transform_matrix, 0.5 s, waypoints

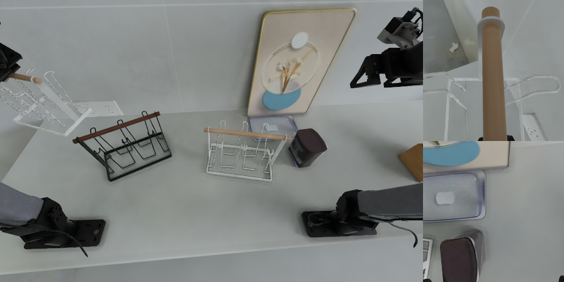R 280 -449 307, 46 1 -89, -1 -100 -2, 91. L 372 568 287, 35 58 -73, 92 -34 17, 14. Camera -87 -14 568, 59 -2 -81, -4 -100 0
right matrix: 0.886 -0.006 0.464 0.280 -0.013 -1.000 0.013 -0.449 0.464 -0.018 -0.886 0.307; gripper: 0.091
left matrix: 0.151 0.924 0.352 0.372 0.738 -0.342 0.582 0.568 0.658 0.172 -0.734 0.287; gripper: 0.014

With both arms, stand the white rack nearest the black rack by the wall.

right matrix: 0.886 -0.005 0.464 0.280 -0.014 -1.000 0.015 -0.449 0.464 -0.020 -0.886 0.307; gripper: 0.092
left matrix: -0.046 0.995 0.087 0.386 0.703 -0.030 0.710 0.626 0.710 0.094 -0.698 0.199; gripper: 0.000
